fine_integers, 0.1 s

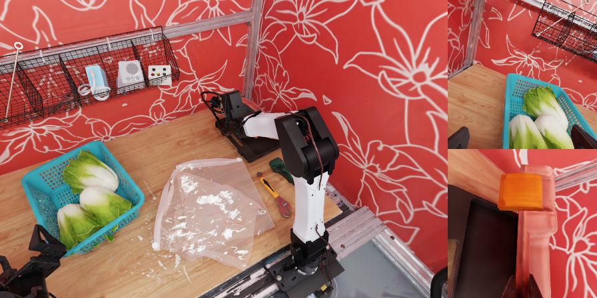R 513 -395 142, 68 -54 -49, 7 -63 78, 11. L 284 293 214, 99 15 -3, 15 -92 36, 94. Camera -88 2 742, 59 -32 -75, -47 -88 1
51254,-39501,14246,21445,4742,8074,1146,28371,29331,21406,20737,5470,20782,9420

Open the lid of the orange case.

50814,-41040,16951,22829,4444,8504,518,28372,29332,21429,20729,5470,20788,9420
